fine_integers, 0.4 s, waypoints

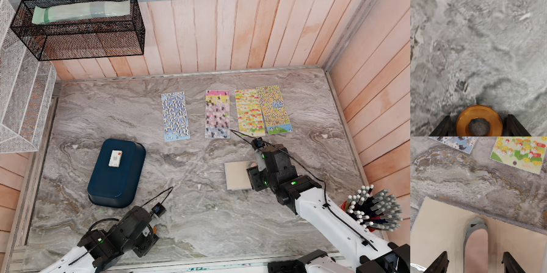R 305 -209 72, 51 16 -84, 30 -95 0, 55. L 150 146 14, 25 -27 -93, -73 -68 0, 56. Camera 55 -32 861, 43 -2 -90, -7 -100 -1
30506,-20948,7205,-29030,-4400,-8445,5509,14956,14572,1431,27072,-11728,5147,5580

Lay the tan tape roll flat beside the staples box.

35122,-24671,11502,-29628,-2974,-8125,5620,14377,15290,503,27337,-11840,4529,0
